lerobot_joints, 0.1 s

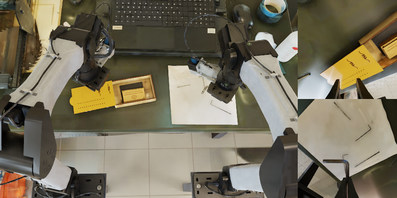R joints 6 87 64 -65 1 -50, 261 -205 75, 3 -1 -100, 83 -56 3, 4. L joints -13 97 71 -63 1 17, 294 161 61, 1 -1 -100, -49 -87 1, 28. Camera -7 23 823, 31 -3 -95, -2 -100 3
{"right_j1.pos": 6.0, "right_j2.pos": 86.8, "right_j3.pos": 63.7, "right_j4.pos": -65.1, "right_j5.pos": 1.0, "right_j6.pos": -49.6, "right_grip.pos": 5, "left_j1.pos": -13.1, "left_j2.pos": 97.2, "left_j3.pos": 71.2, "left_j4.pos": -63.3, "left_j5.pos": 0.6, "left_j6.pos": 16.6, "left_grip.pos": 30}

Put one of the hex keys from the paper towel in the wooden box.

{"right_j1.pos": 14.7, "right_j2.pos": 91.3, "right_j3.pos": 68.9, "right_j4.pos": -66.4, "right_j5.pos": 1.0, "right_j6.pos": -45.9, "right_grip.pos": 0, "left_j1.pos": -7.9, "left_j2.pos": 95.6, "left_j3.pos": 71.4, "left_j4.pos": -64.7, "left_j5.pos": 0.6, "left_j6.pos": 32.4, "left_grip.pos": 29}
